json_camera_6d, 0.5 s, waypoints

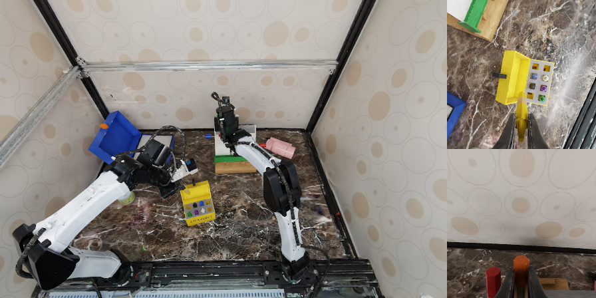R 9 -149 942, -5 -51 86, 100 -4 3, 15. L -152 132 742, 43 35 83, 41 74 -53, 13. Camera 897, 0 -64 -77
{"right": {"position": [0.009, -0.149, 0.942], "rotation": [-0.019, -0.860, -0.510, 0.999, -0.041, 0.032], "gripper": 0.015}, "left": {"position": [-0.152, 0.132, 0.742], "rotation": [0.804, -0.568, -0.175, 0.410, 0.743, -0.528], "gripper": 0.013}}

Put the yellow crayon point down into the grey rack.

{"right": {"position": [0.008, -0.135, 0.948], "rotation": [-0.019, -0.866, -0.500, 0.999, -0.041, 0.032], "gripper": 0.030}, "left": {"position": [-0.142, 0.076, 0.744], "rotation": [0.506, -0.773, -0.383, 0.621, 0.635, -0.460], "gripper": 0.000}}
